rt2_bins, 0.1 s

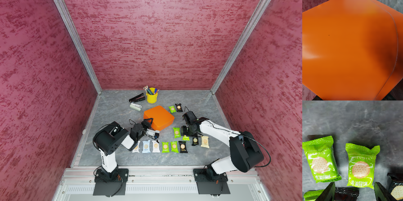R 255 -195 47, 19 4 -98, -12 -99 -7, 56. L 337 62 83, 79 -56 -26, -22 15 -97, 60. Camera -131 74 893, 64 -1 -77, -1 -100 1

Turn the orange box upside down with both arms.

0 127 127 126 125 130 129 101 128 128 126 130 126 128 117
